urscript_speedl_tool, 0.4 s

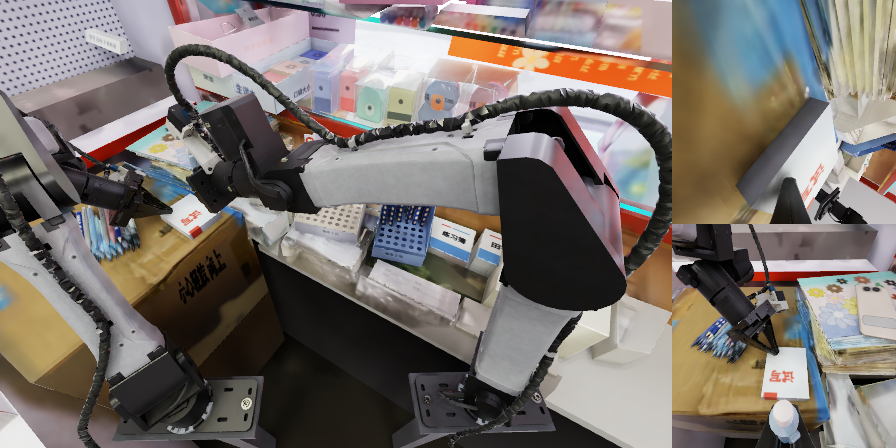R -228 312 381, -78 41 48, 52 0 85, 9. L -366 448 440, 63 71 32, 62 -71 35, 0. Camera 605, 1 74 67, 100 -1 0

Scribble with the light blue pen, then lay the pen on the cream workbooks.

speedl(in_tool([-0.002, 0.002, 0.001, 0.00, 0.00, 0.00]), a=5) # right
rq_move(255) # right
speedl(in_tool([0.000, 0.000, 0.000, 0.00, 0.00, 0.00]), a=5) # left
rq_move(255) # left
